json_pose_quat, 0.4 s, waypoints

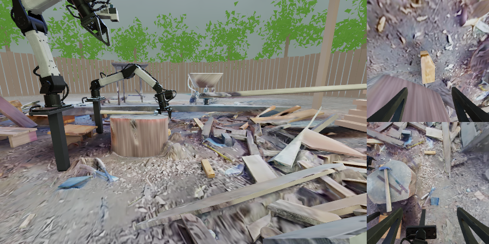R 278 -323 588, 48 -2 -88, -2 -100 2, 94. L 544 204 133, 20 -1 -98, 92 -35 20, 75. Camera 523 -1158 404, 12 97 -22, 99 -12 0
{"right": {"position": [0.278, -0.323, 0.588], "rotation": [0.011, 0.969, -0.007, 0.245], "gripper": 0.094}, "left": {"position": [0.544, 0.204, 0.133], "rotation": [0.063, 0.818, 0.566, 0.081], "gripper": 0.075}}

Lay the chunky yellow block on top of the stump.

{"right": {"position": [0.278, -0.323, 0.589]}, "left": {"position": [0.551, 0.195, 0.104], "rotation": [0.091, 0.806, 0.581, 0.067], "gripper": 0.076}}
